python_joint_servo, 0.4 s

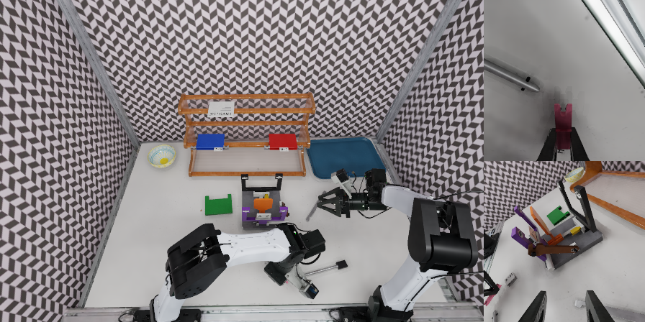R joints -9 101 56 -32 -70 -51, 336 -196 111, 21 92 -34, 84 -35 -42, 40. L joints -70 115 82 -58 -1 64, 128 -39 32, 0 1 -100, -72 70 1, 13. Camera -104 64 875, 64 1 -77, -1 -100 -2
right.servo_j([-0.151, 1.768, 0.977, -0.562, -1.217, -0.891])
right.gripper.move(0.040)
left.servo_j([-1.226, 2.003, 1.437, -1.014, -0.024, 1.119])
left.gripper.move(0.013)

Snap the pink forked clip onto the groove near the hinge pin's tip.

left.servo_j([-1.194, 2.061, 1.626, -1.121, -0.018, 0.887])
left.gripper.move(0.000)
